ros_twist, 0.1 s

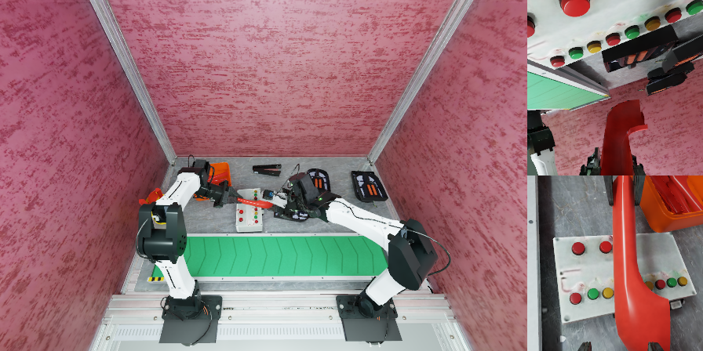R 320 28 179, 32 69 -65, 94 -17 29, 32. L 349 153 171, 3 -83 -56, 94 -16 29, 18. Camera -120 67 892, 64 -1 -77, -1 -100 1

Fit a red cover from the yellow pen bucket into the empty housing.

right_twist: {linear: {x: 0.000, y: 0.000, z: 0.000}, angular: {x: 0.00, y: 0.00, z: 0.00}}
right_gripper: {position: 0.032}
left_twist: {linear: {x: 0.006, y: -0.004, z: 0.002}, angular: {x: 0.01, y: -0.03, z: 0.01}}
left_gripper: {position: 0.000}
